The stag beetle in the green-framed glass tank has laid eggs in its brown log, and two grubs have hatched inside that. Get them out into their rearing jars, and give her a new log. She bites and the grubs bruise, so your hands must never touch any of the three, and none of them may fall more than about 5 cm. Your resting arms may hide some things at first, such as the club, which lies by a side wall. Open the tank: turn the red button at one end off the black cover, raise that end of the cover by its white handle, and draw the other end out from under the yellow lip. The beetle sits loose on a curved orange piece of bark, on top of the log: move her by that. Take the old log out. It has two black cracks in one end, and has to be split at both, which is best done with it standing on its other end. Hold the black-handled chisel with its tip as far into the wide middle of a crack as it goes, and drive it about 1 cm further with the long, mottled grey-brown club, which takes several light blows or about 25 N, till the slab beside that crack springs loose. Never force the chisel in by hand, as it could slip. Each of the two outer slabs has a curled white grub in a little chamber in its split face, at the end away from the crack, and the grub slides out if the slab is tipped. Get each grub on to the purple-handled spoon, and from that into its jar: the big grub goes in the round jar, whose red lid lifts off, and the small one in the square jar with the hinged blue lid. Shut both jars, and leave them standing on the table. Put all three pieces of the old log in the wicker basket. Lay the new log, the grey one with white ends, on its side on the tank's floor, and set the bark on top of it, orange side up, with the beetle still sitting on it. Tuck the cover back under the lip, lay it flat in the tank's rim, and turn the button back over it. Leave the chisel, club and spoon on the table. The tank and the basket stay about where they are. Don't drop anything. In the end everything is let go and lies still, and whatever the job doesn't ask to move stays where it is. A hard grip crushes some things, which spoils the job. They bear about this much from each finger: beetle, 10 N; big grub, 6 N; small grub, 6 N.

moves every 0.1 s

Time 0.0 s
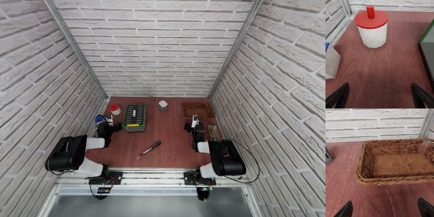C551 R565680363504534594600498496095 L398688362485547587599504515094

R487483510499495500500 L502477505499500500460
R474466520497490499500 L504454510498500499460
R466461529497486499500 L504439515499500499460
R460466531498484499500 L504437515499500499478
R460490525493484499500 L503457507494500498487
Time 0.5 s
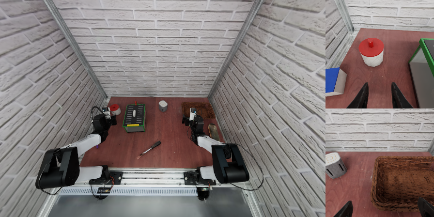C551 R557666372494533594600498507095 L399668368487544589599503513035

R469506515491487498500 L502484500490499498500
R469508517492487498500 L503481500491499498500
R467504521494486498500 L504470503494500499500
R460499528496483499500 L504455507497500499500
R467497522497486499500 L502458506
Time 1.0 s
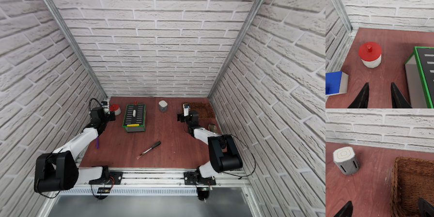C551 R546669379482541589598497521095 L400661370488552585599502512034

R467498520497486500500 L503459504499499499500
R465499521497485499500 L503462503497499499500
R459499527497483499500 L504454506497499499500
R466500521497486499500 L502461506
R466502519497485500500 L506470509495499499500
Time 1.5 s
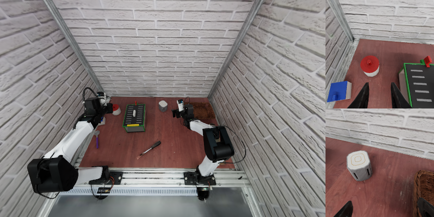C551 R534669390467544583593498538095 L402641374489550586599501512034

R464504520496485500500 L510479513491499498500
R459505526496483500500 L513474518490500498500
R466505518497486499500 L509477513493499499500
R471508512497487499500 L513486514491499498500
R476511509498489500500 L518496519488499498500
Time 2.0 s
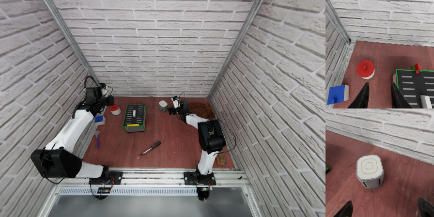C551 R523671398456547576586499551095 L407632382492558581599499510034

R475513513498489500500 L525498528486500497500
R479511509499491500500 L519501520489499498500
R481508507499492500500 L520503514490499498500
R483504505500493500500 L524503512490499498500
R483502508500493501500 L531499519490500498500
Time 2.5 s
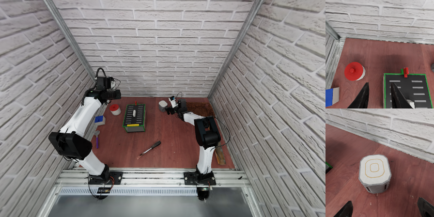C551 R519675401450549572582500557095 L418631392497567574600497507034

R486502506500494501500 L525501514492499499500
R487503504500494501500 L526509505491499499500
R488503503500495500500 L528513499490498499500
R488502504500495500500 L536510501492499499500
R489501504500496500500 L528508501494499500500
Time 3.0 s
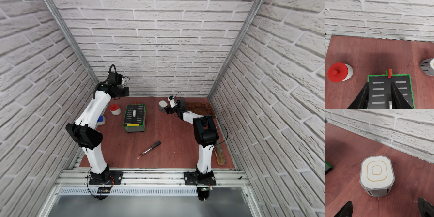C551 R517677403448549570581501559095 L432633397501573568600495504034

R490500502500496500500 L519521496491498501500
R492500501500496500500 L512530493488497502500
R492500501500496500500 L512536493487497503500
R492500501500497501500 L509530495490497503500
R493499502 L509527494491498503500
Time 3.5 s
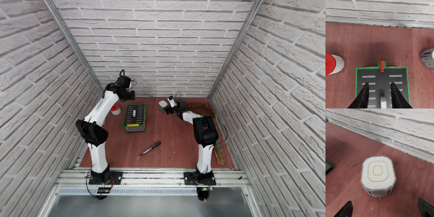C551 R516677403448549570580501560095 L439644394500582557600496505034

R493500502 L506522494492498503500
R493500502 L502522495492498503500
R493499502 L502523496493498503500
R493500502 L502519496494498503500
R493500502 L502515496495499503500
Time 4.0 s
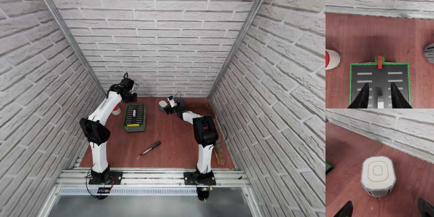C551 R516677403448549570580501560095 L441650393499586552600498505034

R493500502 L501516496495499503500
R493500502 L500518497494499503500
R493499502 L500519496494499503500
R493499501 L501519496494499503500
R495499500 L501515496495499503500
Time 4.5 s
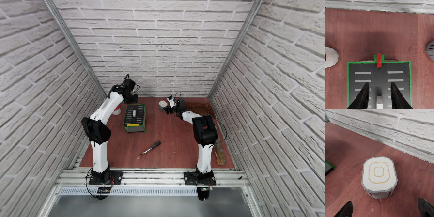C551 R515677403447549569579501561095 L442653392499587549600499505034

R496499500 L500512496496499503500
R497499501 L499510497497499502500
R497499501 L498509498497498502500
R497499501 L498508498497498502500
R497499501 L498507498498499502500
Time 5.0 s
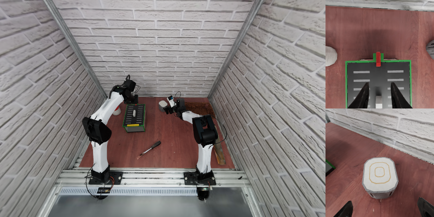C551 R515677403446549569579501561095 L443654392499588547600499505034

R498499500 L498507498498499502500
R498499500 L498506499498499502500
L498505499
L498504499
L498504499
L498504499
L499504499
L498504499
L499504499
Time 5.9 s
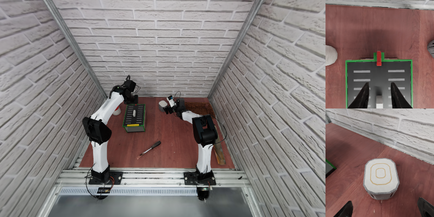C551 R514677403446549568579501562095 L442655391498588547600499505034

L499504500
L499504500
L499504500
L499503500
L499503500
L499503500
L499502500
L499502500
L499502500
L499502500
L499502500
L499502500
L499502500
L499502500
R496503504500499500500 L499510512
R492506507 L498517524
R489511510500498500500 L498522529
R487515510 L497524527
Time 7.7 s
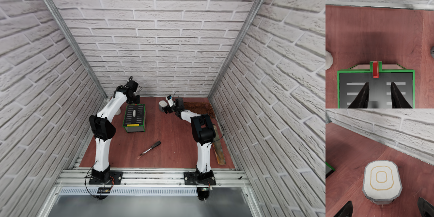C551 R512678405445548568578501562095 L444660397497589546600500506034

R487516512 L495517518
R488515514 L494509515
R489513514 L496502511
R492510514 L498499511504501499500
R494507512 L499499510503501499500
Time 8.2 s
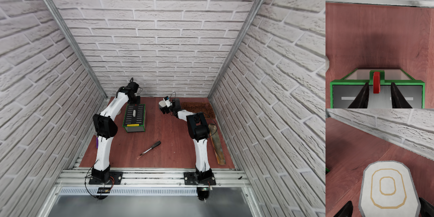C551 R507686410443550565576502565095 L443666401496590544600501506034

R497503510 L498500508
R498501509502502500500 L498501507
R498501509502502500500 L498499507
R498502509502502500500 L497498507
R498505508 L497497507
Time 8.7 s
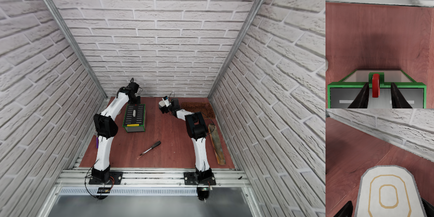C551 R505688412443550565576502565095 L443668401496590544600501506034

R498506508 L497497506
R499505508 L498497506
R500502506 L498497506
R501499505502503500500 L498497506
R501498504502503500500 L498498505
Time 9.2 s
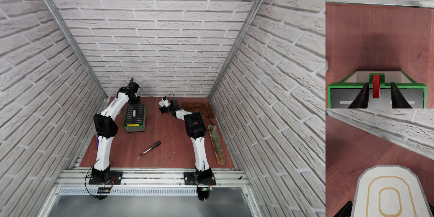C551 R504690413443550565576502565095 L443668401496590544600501506034

R502497504502502500500 L498498505
R502498504 L498498505
R502498504 L498498505
R502498504 L498498505
R502498504 L498498504
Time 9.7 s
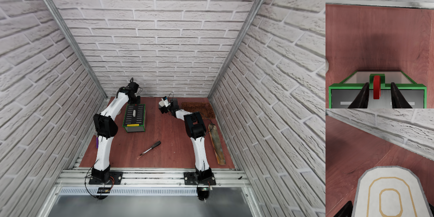C551 R504690413443550566576501565095 L442667402496589545600501506034

R502498503 L499498504
R502498503 L499498504
R502499503 L499498504
R502499503 L499498504
R502499503 L499498504
R502499503 L499498504
R502499503 L499498504
R502499502 L500498504
R502500502 L500498503
L501498502
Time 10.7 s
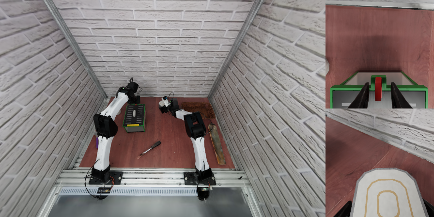C551 R504689414444549567577500564095 L442667402496589545600501506034

L501499502
L501499501
L501499501
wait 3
R501500500499501500495 L501499500500500500495
R501500500499501500495 L500499500500500500495
R501500500500500500492 L500499500500500500492
R500500499500500500492 L500499500500500500492
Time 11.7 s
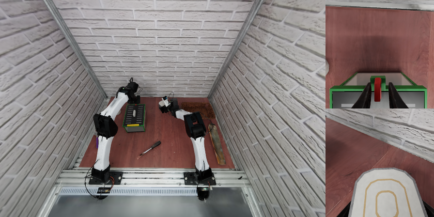C551 R504689414444549567577501563087 L442667403496589546600501506025

R500500499500500500492 L500499500500500500492
R500500499500500500492 L500499500500500500492
R500500499500500500492 L500499500500500500492
R500501499500500500492 L500500500500500500492
R500501499499500500492 L500501500500500500493
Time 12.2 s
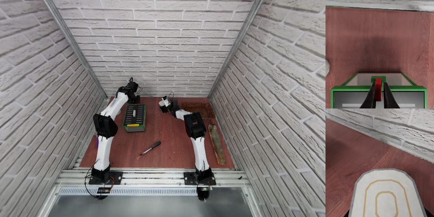C551 R504689414444548568577501563073 L442667403496589546600501506010

R500501499499500500492 L501501500500500500495
R500501499499500500492 L503501499500501500495
R501501499499500500495 L503501499500501500495
R500501499499500500495 L503501499500501500495
R500501499499500500506 L503501499500501500506
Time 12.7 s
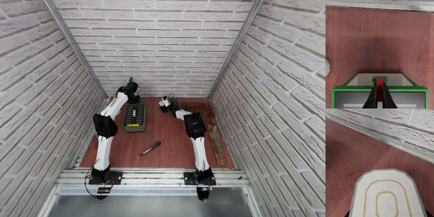C551 R504689414444548568577501563072 L441667403496589546600501506008

L503501499
L502501499
R500487498 L501501499500487493500
R500472498 L501501500501475486500
R497466490499492500500 L501501500501463480500
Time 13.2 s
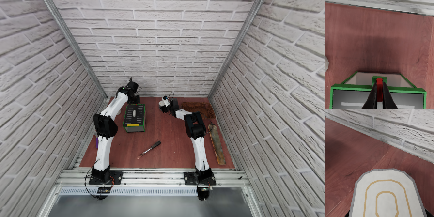C551 R504689414445550567577501563072 L441667403495589546599497516008

R494462483500485500500 L501501500501456475500
R490463475501477501500 L502501499502452472500
R487464471503472502500 L503501499502451470506
R486465470505469502500 L503501499502450469500
R485465468506467503500 L503501499502449469500
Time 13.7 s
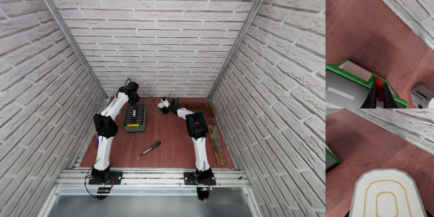C551 R502688408434553553564504577072 L442667403493588546578476557011

R483465466506466504500 L503501500502449468506
R482465466506466504500 L504501500502448468500
R483466467507466505500 L504501500502454470500
R485468468507466506500 L504501500502459473506
R487477468505466506500 L505501500502468478500
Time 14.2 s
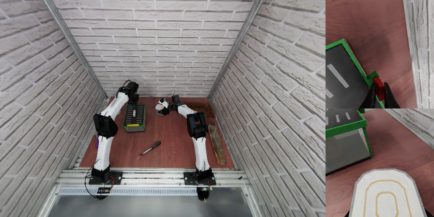C551 R496683397418552525530502595072 L442667403493589546525457587013

R489487465503467505500 L505501501501474482500
R492499468501474505500 L505501501501482486500
R495504471499480505500 L505501501501487488500
R496503477499486506500 L505501501501491491500
R496498485501489507500 L505501501500493492500
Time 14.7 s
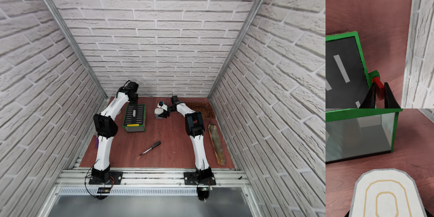C551 R495688390416553506508502600072 L442667403493589546506455589013

R496489489502491508500 L505501501500495493500
R496492490500493507500 L505501501500496493500
R497495491499494506500 L505501501500497494500
R497497492499495506500 L505501501500497494500
R497500492498496505500 L505501501500498494500
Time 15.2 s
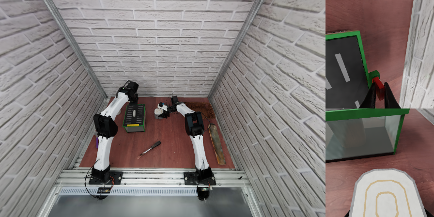C551 R494689390414551504504500600072 L442667403493589546503454589013

R498502492498496505500 L505501501500498495500
R499502492498496504500 L505501501500498495500
R499502492498497504500 L505501501500498495500
R499502492498497503500 L505501501500498495500
R499502492498497503500 L505501501500498495500
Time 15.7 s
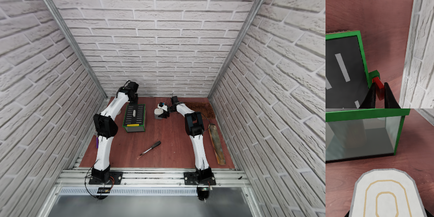C551 R494689390414550503503499600072 L442667403493589546502454589013

R499502492498497503500 L505501501500498495500
R500502492498497503500 L505501501500499495500
R500502492498497503500 L505501501500499496500
R500502492498497503500 L505501501500500497500
R499502492498497503500 L504501501
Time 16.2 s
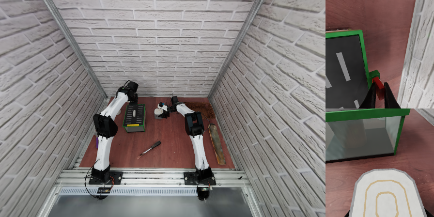C551 R494689390414550503503499600072 L442667403494589545499454589013

R499502492498497503500 L504500502
R500502492498497503500 L504501502
R500502492498497503500 L504501502
R500502492498497503500 L503500502
R500502492497498502500 L502500502
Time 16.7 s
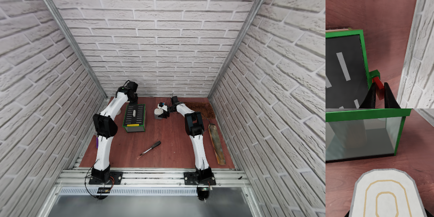C551 R494689390413550503503499600072 L442667403496589545498455589013

R500502493497498502500 L502500502
R500502493497498502500 L502500502
R500502493497498502500 L502501502
R500502493497498502500 L502500502
R500502493497498502500 L502500502
R500502493497498502500 L502501502
R500502493497498502500 L502501502
R500502494497499501500 L502500502
R500502495 L502500502
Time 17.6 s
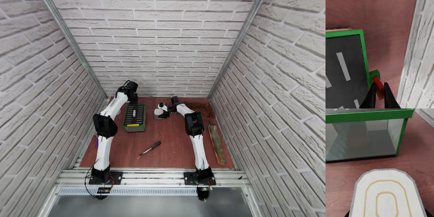C551 R493689389412548501501499600072 L442667403496589545498455589013

R500503495 L502500502
R500503496 L502500502
R500503496 L502500502
R501503496 L502501502
R501503496 L502500502
R501503496 L501501502
R501503496 L501501502
R501503496 L501501502
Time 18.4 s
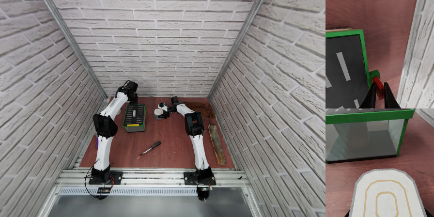C551 R493688389412547501501499600072 L442667403496589545498455589013

R501503497 L501501502
R500503497 L501500502
R501503497 L501500502
R501503497 L501501502
R501503497 L501501502
R500501499499500499523 L500500501500500500540
R500500500500500500523 L500500500500500500540
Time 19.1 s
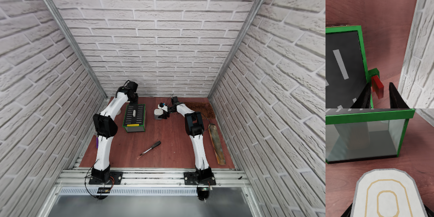C551 R493689388412547500500500600087 L443667404498589546497454589040

R500500501501500500515 L498500499500500502540
L495501495498499503526
R505484502 L495483482497500504518
R510468503 L495466466495500505505
R514454503 L495466465495506508500
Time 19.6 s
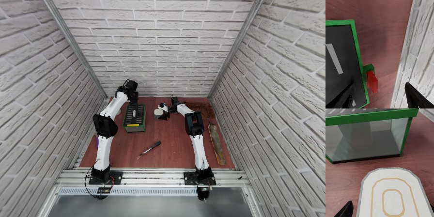C551 R494688387412547498500503600094 L444664404500588547497453588077

R516440506504501500500 L495464470497511511500
R513443506505501500500 L493467477499512511500
R520444498504505499500 L491470481500514512500
R526445490502508497500 L491473482500516514500
R526451489502508497500 L491474482500515513500
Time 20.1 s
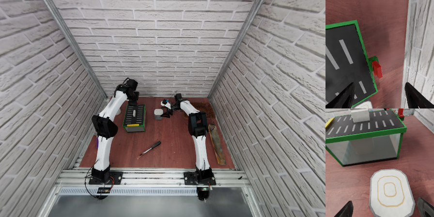C551 R501676385412547500503505600094 L445660400500589545512456589077

R532460489502512495500 L492474484500525518500
R536475486500516494500 L492474486501535523500
R536486484498517492500 L492475487501539525500
R538484489500519492500 L492479487500543528500
R539481493502519491500 L492480487500546530500
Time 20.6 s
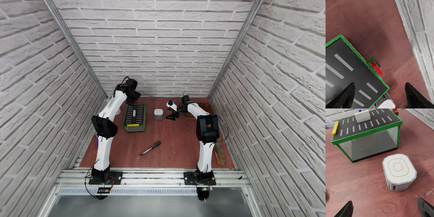C551 R513672376415552509518513597094 L444659399500590545554463575077

R537482492502519492500 L492479488501544529500
R539482492502519491500 L493480488501546529500
R540484490501520491500 L493480488501548530500
R538486491501519491500 L492480488501545529500
R540487490501519491500 L492480489501546530500
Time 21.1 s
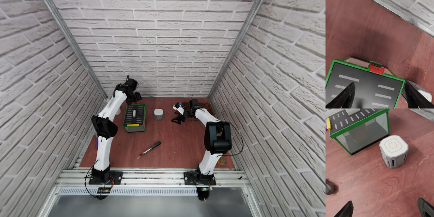C551 R527670367422558522538517591094 L444659398500590544592483534077

R542487489500520490500 L493481489501548530500
R540489489500519491500 L493480489501545529500
R541488487499520490500 L493480489501546529500
R542489485499520490500 L493480489501547530500
R540491485498519490500 L492480489501544529500
